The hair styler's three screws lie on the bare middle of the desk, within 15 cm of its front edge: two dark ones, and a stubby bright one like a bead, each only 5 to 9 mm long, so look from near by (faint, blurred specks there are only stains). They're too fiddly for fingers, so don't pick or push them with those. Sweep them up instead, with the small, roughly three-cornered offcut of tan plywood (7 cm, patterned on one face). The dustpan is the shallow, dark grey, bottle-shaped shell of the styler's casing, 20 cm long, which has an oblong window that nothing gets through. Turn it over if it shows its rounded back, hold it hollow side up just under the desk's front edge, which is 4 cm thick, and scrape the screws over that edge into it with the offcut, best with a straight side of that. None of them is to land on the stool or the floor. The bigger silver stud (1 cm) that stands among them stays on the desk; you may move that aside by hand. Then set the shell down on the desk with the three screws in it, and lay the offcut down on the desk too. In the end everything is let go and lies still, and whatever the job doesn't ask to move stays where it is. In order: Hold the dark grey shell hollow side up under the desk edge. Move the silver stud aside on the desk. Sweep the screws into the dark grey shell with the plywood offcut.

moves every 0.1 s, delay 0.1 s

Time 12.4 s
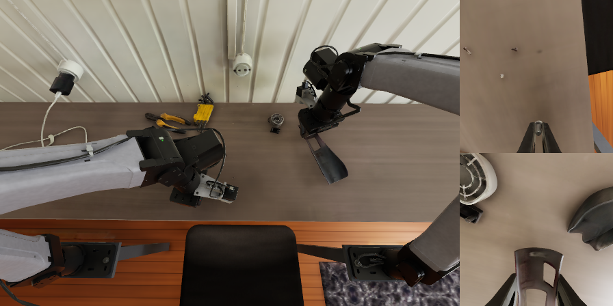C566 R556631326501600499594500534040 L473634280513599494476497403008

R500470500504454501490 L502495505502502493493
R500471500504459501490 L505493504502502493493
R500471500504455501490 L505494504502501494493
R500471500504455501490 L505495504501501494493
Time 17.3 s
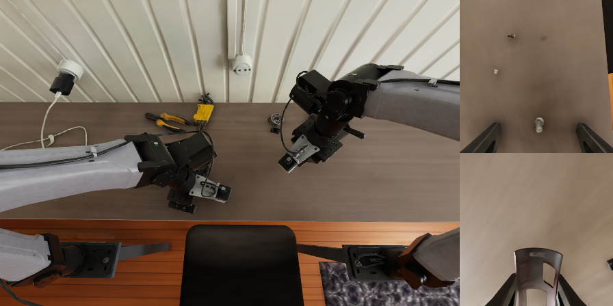C566 R548627306502600496438504578040 L472640281518598494474499404080

R479491477506486504490 L505467502
R477492468505484504490 L506460503502500497500
R479490475505486504490 L505465502502500498500
R480490476505487504490 L498473509501496499500
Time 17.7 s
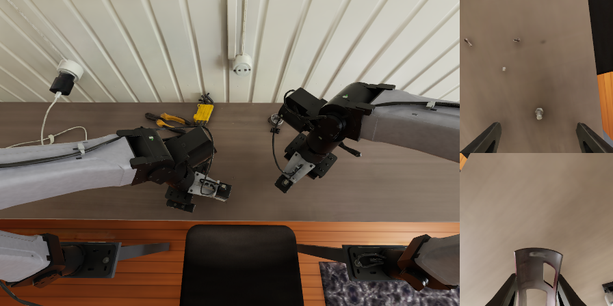C566 R542627295503600497426504568040 L472634282518598495474500404080

R479491475505487505490 L491479517500492499500
R476493467504485505490 L487480524500489499500
R480492475504488505490 L491480521501490498500
R480492476504489505490 L493483522502490497500
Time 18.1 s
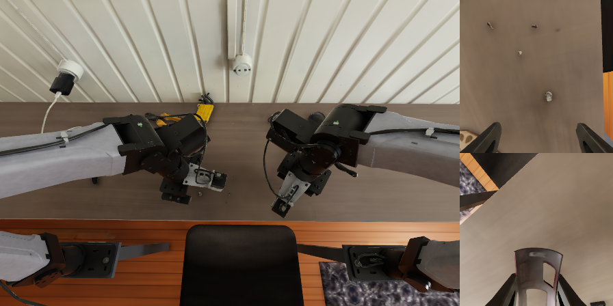C566 R537628285504600498417504556040 L469631286518598495481499402080

R479492473504489505490 L492486524502489497500
R476492466504486505490 L489489530502487497500
R479492473504489505490 L492490526502489497500
R480492475503490505490 L494491526502489496500
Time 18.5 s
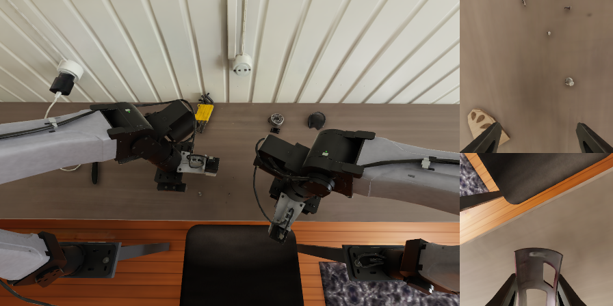C566 R531628274504600499410504543040 L464630293518598497493499400080

R479492473503491505490 L495492527502488496500
R477493466503488505490 L493493532502487496500
R479493472502490505490 L495493527502489496500
R479493474502491505490 L498494527502490496500
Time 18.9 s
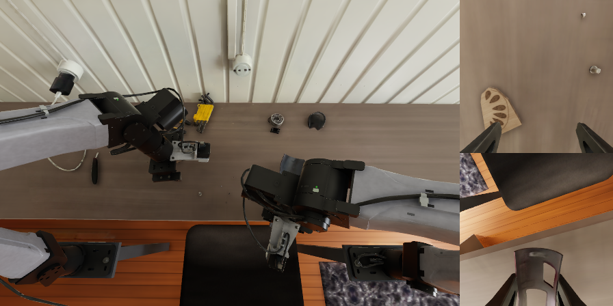C566 R526628264504600500405504531040 L458630300519598499505498400080

R477494473502491505490 L500496525502491496500
R473494467502488505490 L500496528502490495500
R474494472501490505490 L501498524502492496500
R473495474501491505490 L503498522502493496500
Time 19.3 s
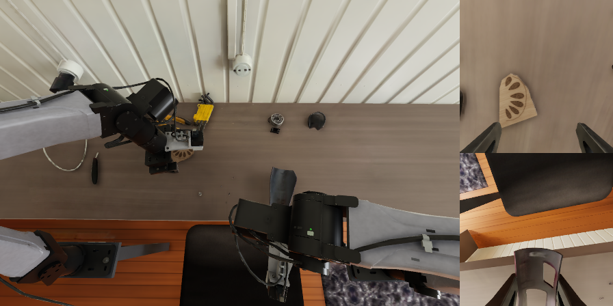C566 R522628254504600501402503518040 L455630305520598502515499401080

R473495472501490505490 L505499518501495496500
R470495465501488505490 L505498519501495496500
R474495471501490505490 L505498518501495496500
R474495471500491505490 L508497514501497497500
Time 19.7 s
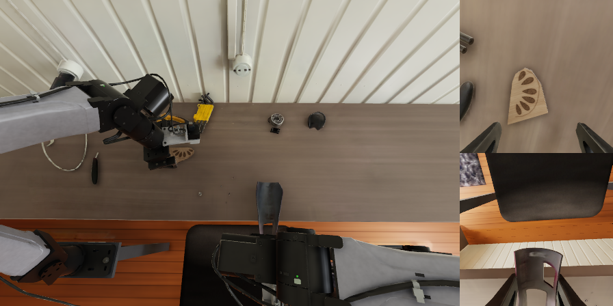C566 R517628246503600502400503508040 L453630308520598504520500402080

R474495470500490504490 L510497510501499497500
R470495464500488504490 L511497509501499497500
R477495469500490503490 L510498508501499497500
R480496470500489503490 L510498507501500497500
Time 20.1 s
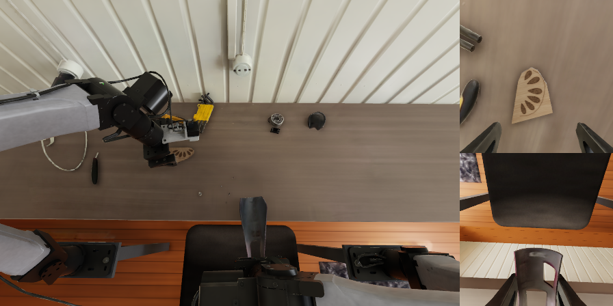C566 R510629234501600502400501494040 L453630310521598505522500402080

R480496469500489502490 L508498506
R476495462500486502490 L506498504
R482495468500488501490 L504499501
R486504472501488500490 L503499500
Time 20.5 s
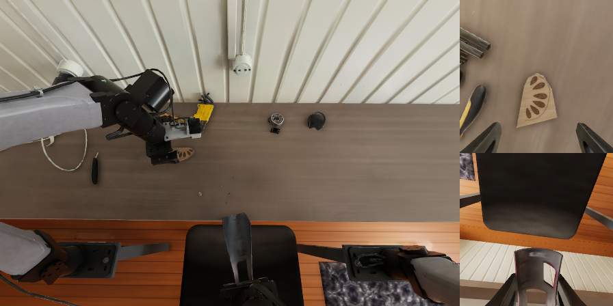C566 R503629223498600502401498483040 L454630312522597506523501403080

R487513476501488499490 L502500499
R484520473501487499490
R487528480500489500490
R488533489500492503490
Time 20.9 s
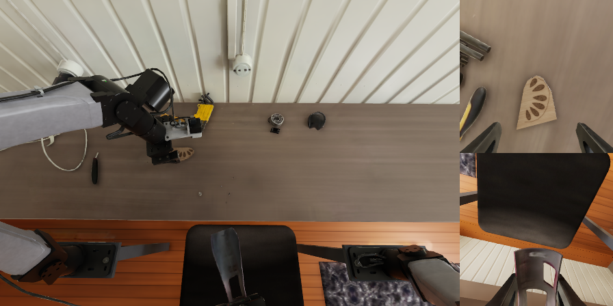C566 R501635216502600503404503473040 L455630312523597506522500403080

R488536498499495505490
R490530500499496504490
R490530501499497504490
R488527501499498505490
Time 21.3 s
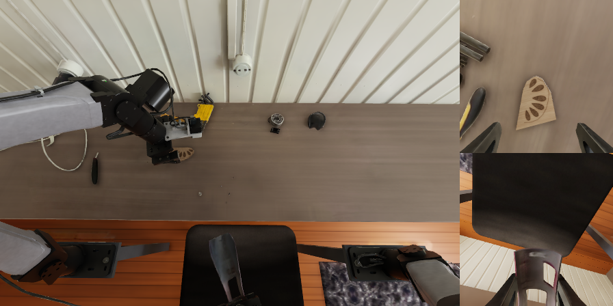C566 R501645214503600503405503469040 L455630312523597505522500403080

R490526502499498504490
R491524503500498504490
R491520504499498504490
R492513503499499504490
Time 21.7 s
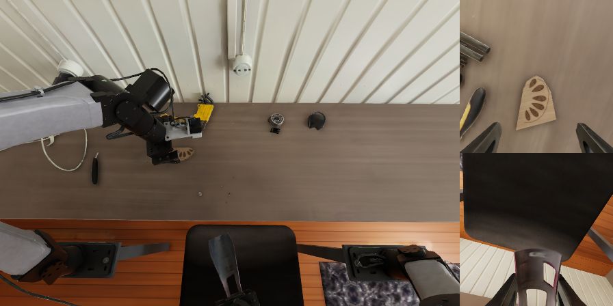C566 R500653214501600502405502468040 L455630312523597505522500403080

R492511503500499503490
R493510502
R494512502
R495512503
